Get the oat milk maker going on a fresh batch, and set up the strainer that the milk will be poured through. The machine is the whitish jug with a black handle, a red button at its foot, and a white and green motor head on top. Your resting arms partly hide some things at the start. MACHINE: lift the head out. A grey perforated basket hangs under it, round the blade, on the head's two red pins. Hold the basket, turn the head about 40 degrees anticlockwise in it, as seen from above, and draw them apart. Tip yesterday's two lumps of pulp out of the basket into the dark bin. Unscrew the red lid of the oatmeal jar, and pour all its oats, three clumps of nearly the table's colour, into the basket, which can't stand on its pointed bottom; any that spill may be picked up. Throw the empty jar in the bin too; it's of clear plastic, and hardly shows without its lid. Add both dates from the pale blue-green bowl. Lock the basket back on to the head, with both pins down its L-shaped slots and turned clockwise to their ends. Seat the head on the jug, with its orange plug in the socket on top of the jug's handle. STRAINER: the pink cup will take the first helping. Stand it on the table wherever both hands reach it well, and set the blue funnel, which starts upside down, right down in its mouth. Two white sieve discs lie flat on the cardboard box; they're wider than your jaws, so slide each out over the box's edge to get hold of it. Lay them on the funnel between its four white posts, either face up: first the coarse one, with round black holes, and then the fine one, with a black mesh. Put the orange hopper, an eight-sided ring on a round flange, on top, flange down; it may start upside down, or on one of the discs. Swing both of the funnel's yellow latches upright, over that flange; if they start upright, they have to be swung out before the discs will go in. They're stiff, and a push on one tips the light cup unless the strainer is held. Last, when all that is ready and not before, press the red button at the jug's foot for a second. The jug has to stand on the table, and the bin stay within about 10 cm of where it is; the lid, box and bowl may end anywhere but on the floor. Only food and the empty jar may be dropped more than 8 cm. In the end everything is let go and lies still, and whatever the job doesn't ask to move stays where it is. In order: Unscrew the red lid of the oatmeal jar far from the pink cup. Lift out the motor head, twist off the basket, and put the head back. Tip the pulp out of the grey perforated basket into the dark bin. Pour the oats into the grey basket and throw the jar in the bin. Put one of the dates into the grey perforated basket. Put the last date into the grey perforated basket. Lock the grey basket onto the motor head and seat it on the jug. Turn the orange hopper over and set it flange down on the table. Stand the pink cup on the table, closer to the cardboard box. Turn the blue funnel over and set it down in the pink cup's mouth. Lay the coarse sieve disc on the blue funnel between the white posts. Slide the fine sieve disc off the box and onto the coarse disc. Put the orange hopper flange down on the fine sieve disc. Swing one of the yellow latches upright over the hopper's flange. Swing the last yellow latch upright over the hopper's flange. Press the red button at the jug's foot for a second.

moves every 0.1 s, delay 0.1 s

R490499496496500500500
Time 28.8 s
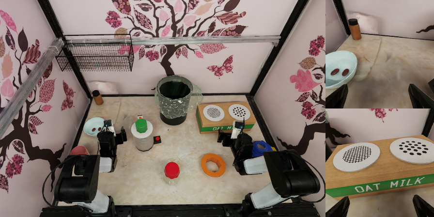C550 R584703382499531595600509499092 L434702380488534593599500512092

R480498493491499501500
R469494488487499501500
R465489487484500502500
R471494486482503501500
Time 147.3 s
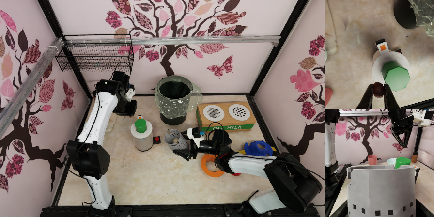C550 R511673340401502513513503599076 L463666380517595525597488478017

L529476476504497495500
L535473472505498494500
L527476475504498495500
L523478476504497495500
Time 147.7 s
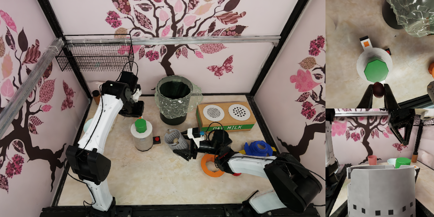C550 R511673340401502513513503599076 L473661374522593528596484478017

L524480475503497496500
L529479472504498496500
L525481475504498496500
L522480475505497496500
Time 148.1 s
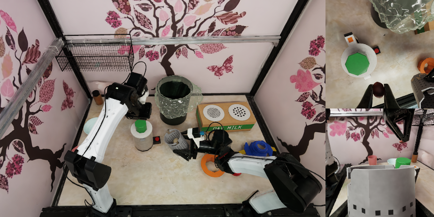C550 R511673340401502513513503599076 L483656367526592530595481477017

L522480475505496496500
L526480473505497495500
L522483478505498496500
L520482479505497495500
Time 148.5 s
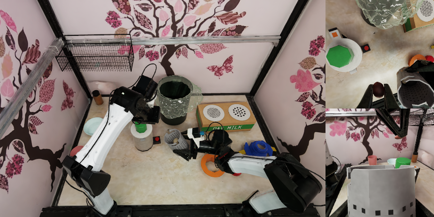C550 R511673340401502513513503599076 L492652360530590531594478475017

L522481478506496495500
L527479475507496494500
L520480481507497495500
L517483485507496494500
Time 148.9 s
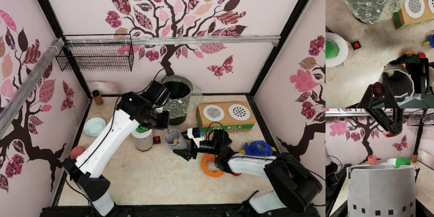C550 R511673340401502513513503599076 L501650352532589532593476474017

L515486488508495494500
L517487487508496494500
L516493488507497494500
L510498496506496495500
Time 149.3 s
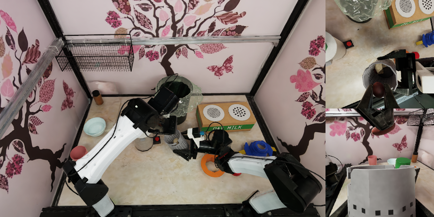C550 R511673340401502513513503599076 L508649346535587535593473473017

L506501500505496496500
L505499501506497496500
L503494501506497496500
L502493501506498496500
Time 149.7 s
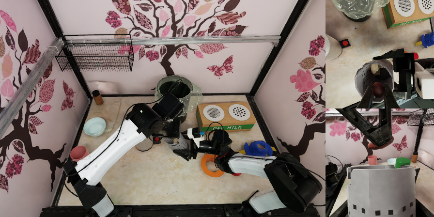C550 R511673340401502513513503599076 L511653345535586536593473475017

L501493502506498496500
L500497502505498497500
L500499502504499497500
L500497501505499497500
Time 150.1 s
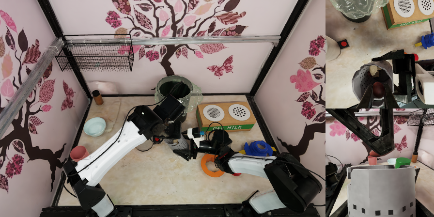C550 R511673340401502513513503599076 L511654346535586537593472475017

L499493501505499497500
L499490500505499497500
L498488500505499497500
L498488499505499497500
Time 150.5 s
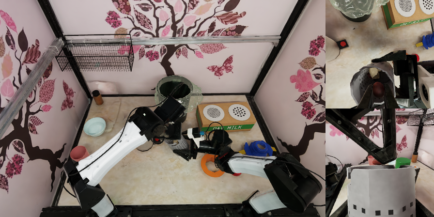C550 R511673340401502513513503599076 L512656346535586537593472475017

L498489499505499497500
L498490499504499497500
L499495500
hold
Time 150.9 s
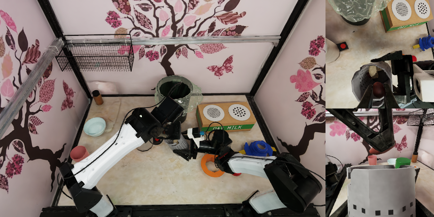C550 R511673340401502513513503599076 L511653346538583541592471475017

L500503501
L500503500
L500502500
hold
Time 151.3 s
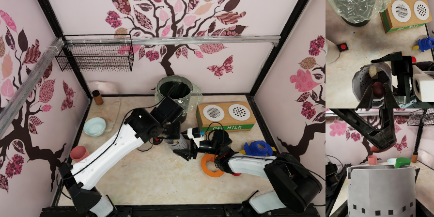C550 R511673340401502513513503599076 L511653346538583542592471475017

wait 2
L500501500499500500540
L501501500499500501540
L501501500499500501540
L501501500499500500533
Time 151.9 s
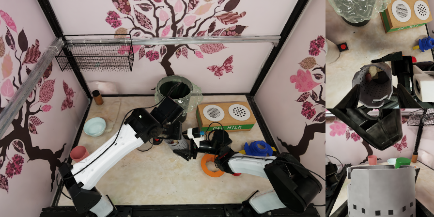C550 R511673340401502513513503599076 L511653346538583541592471475060

L500501500499500500524
L500501500499500500508
hold
hold
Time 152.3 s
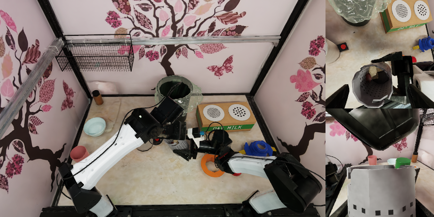C550 R511673340401502513513503599076 L511653346538583541592471475088

hold
hold
L501498499
L498490499501501500500
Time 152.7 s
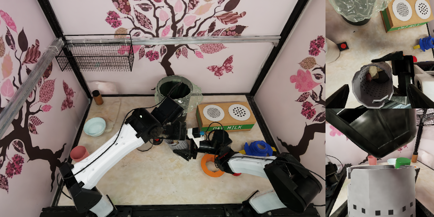C550 R511673340401502513513503599076 L511654346537583541592471475088

L495482498
L487477500501503502500
L478478502501505504500
L467493509501507508500
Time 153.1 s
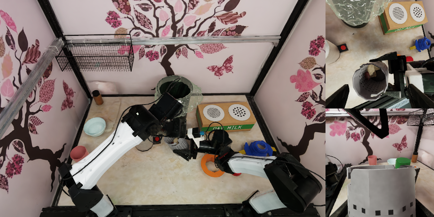C550 R511673340401502513513503599076 L510647346539582542592470474088

L460508515501510510500
L467514511501510509500
L468517510502512508500
L470516510504513507500
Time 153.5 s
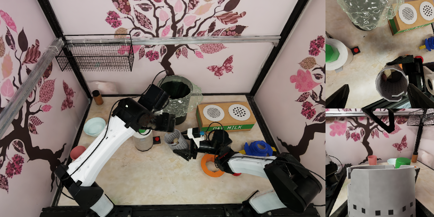C550 R511673340401502513513503599076 L500648352534585540593477470088

L467516515505514506500
L476510513506512504500
L478510514506513503500
L478512515507514503500
